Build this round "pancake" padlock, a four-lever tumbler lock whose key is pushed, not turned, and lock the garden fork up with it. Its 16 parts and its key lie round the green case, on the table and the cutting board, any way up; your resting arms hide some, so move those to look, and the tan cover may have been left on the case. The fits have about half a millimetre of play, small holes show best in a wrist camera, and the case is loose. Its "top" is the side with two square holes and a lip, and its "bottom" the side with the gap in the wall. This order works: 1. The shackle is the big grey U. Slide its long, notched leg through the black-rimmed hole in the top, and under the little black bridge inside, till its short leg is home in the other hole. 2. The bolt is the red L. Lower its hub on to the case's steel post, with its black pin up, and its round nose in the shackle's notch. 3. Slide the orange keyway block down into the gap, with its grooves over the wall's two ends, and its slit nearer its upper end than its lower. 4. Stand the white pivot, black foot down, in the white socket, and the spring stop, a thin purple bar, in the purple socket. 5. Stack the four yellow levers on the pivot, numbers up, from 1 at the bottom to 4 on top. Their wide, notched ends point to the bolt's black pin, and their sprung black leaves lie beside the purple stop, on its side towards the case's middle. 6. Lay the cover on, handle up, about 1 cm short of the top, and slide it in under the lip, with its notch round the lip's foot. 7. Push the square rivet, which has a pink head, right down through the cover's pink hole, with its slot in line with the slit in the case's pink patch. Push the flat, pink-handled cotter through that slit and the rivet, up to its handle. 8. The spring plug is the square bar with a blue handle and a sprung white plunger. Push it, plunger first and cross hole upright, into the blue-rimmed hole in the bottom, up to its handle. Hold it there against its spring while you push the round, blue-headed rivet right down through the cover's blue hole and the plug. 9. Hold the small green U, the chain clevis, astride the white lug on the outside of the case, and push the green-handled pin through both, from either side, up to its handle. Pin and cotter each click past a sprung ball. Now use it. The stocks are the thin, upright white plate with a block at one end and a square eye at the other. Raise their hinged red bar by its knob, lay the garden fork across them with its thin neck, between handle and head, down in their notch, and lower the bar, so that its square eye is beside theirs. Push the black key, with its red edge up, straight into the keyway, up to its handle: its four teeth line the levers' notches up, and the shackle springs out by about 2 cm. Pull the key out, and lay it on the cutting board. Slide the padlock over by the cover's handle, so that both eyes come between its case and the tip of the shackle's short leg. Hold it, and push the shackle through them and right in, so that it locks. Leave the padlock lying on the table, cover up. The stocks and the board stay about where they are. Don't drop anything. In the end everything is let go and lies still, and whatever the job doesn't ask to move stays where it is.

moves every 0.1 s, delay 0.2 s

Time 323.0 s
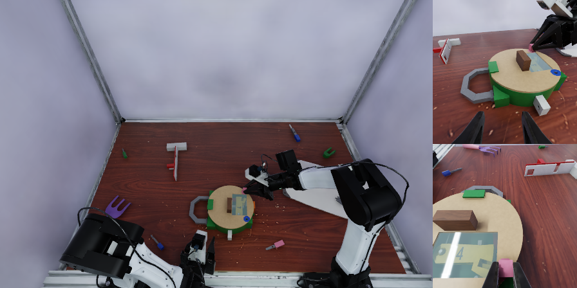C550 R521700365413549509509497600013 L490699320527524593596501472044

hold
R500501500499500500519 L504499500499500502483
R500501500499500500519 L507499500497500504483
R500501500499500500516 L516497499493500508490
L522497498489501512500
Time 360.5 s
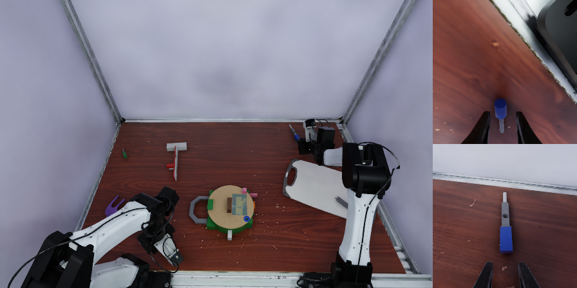C550 R594709434491555583599497512025 L445711317494600494428492431031

L499510503
L499506503
L499503504
L499501504
L499501503
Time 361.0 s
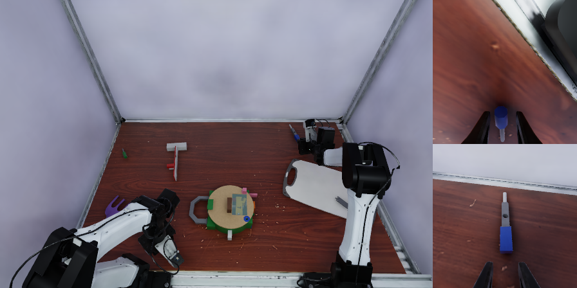C550 R594709434491555583599497512025 L445714317494600494428492431031

L498501502
L498501502
L498501501
L498501501
hold
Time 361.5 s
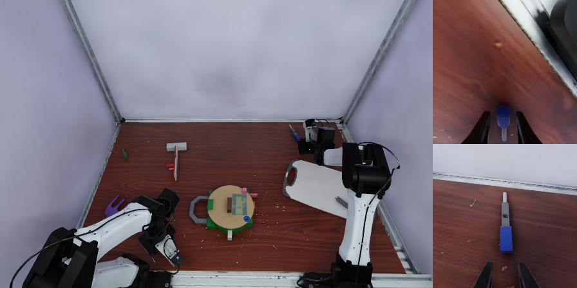C550 R594709434491555583599497512025 L445714317495600495428492431031

hold
hold
hold
L500500500500500500470
L500500500500500500470
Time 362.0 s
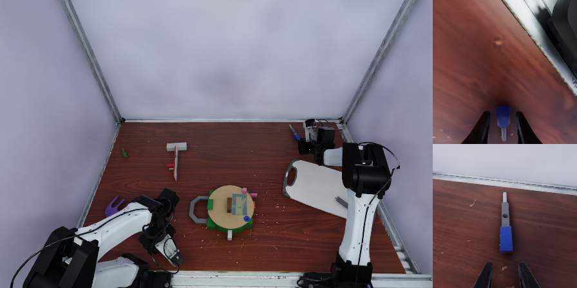C550 R594709434491555583599497512025 L445714317494600495428492431031

L500500500500500500488
L500500500499500500488
L500500500500500500488
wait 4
R498503508500500500506 L501496502500496500490
R497506515500500500506 L502492504501493499490
R497510520 L502492509502486498490
R496515518 L503492513503481498490
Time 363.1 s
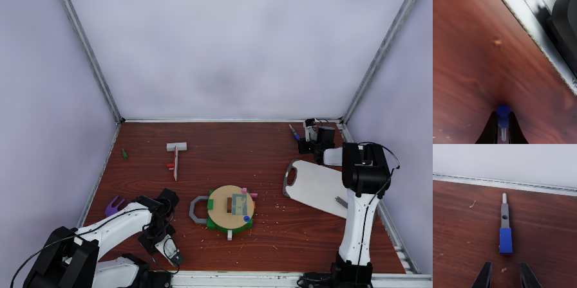C550 R594708436491554584599497512030 L445714317494600495429492430013

R494518515 L505493516504478497490
R494517512 L506495516504478496490
R495513508 L507496515504482496490
R497509503 L508496516505482496490
R498506500 L509495516505483495490
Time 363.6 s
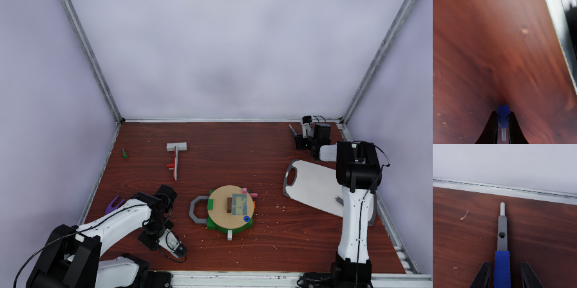C550 R593712443490554584599497513030 L444714320495600496446494416013

R498504499 L509495516505484495490
R498504499 L508496516505486495490
R498504499 L508498515504488496490
R498504499 L508500512504491496490
R499503499 L508502511504494496490
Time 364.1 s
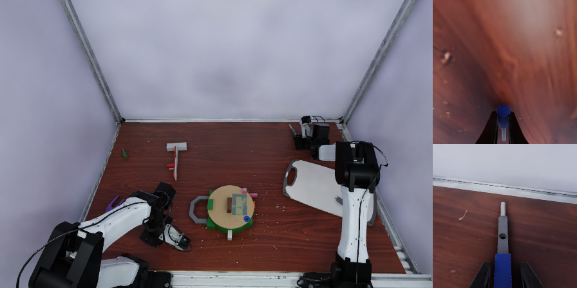C550 R593713443491554584599497513030 L445714322496600498460497409013

R501503499 L507501509503496496490
R501503499 L507500507502497497490
R501502499 L506500506502497497490
L506500506502498497490
L506500506502498497490
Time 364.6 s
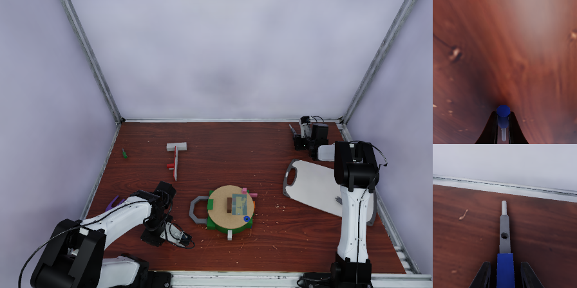C550 R593714443491555583599497512030 L445715323497600499463498407013

L506500506502498497490
L506500506502498497490
L506500505502499497490
L506500505502499497490
L506500505502500497490
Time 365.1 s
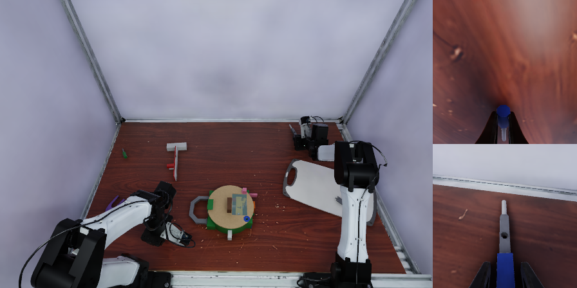C550 R593714443491555583599497512030 L445715323497600498464497407013

L506500505502500497490
L506500505502500497490
L506500505502500497490
R500501500500499500470 L506500505502500497514
R500501500500499500470 L506500505502500497514
R500500500500499500486 L505500505502501497512
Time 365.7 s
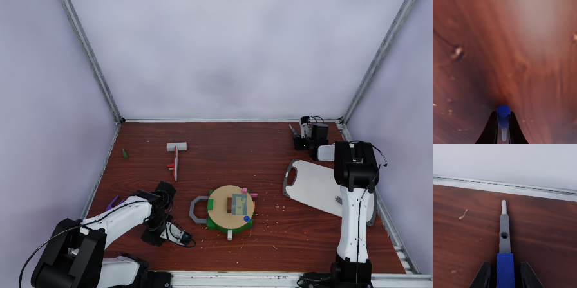C550 R593714443491555583599497512015 L445715324497600499465498406014

R499500500500499500486
R499500500500499500486 L497499495
L496499495
L496499495
L496499495
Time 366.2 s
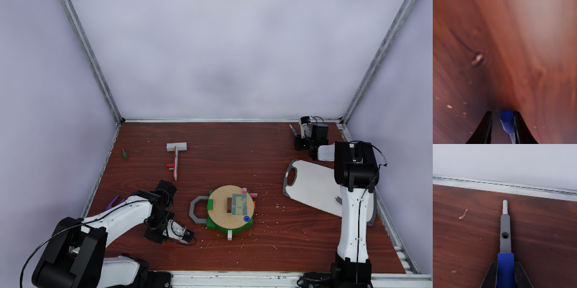C550 R593714443491555583599497512015 L448715326502600502465503406026

L497499496500500506500
L497499497502500509500
L496500498504500516500
L493500499507498521500
L491500500509496524500
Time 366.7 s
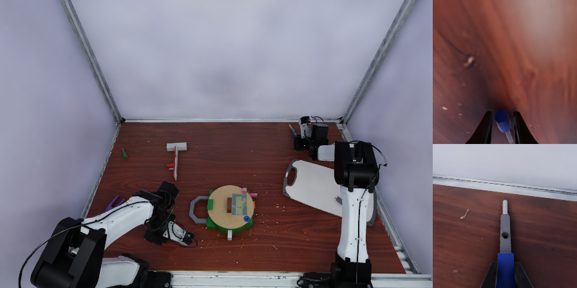C550 R592714443491555583599497513015 L448715324496600502462501407026

L489499501510494526500
L488498502510493524500
L490496505510492521500
L491495507509493514500
L493496507507494509500
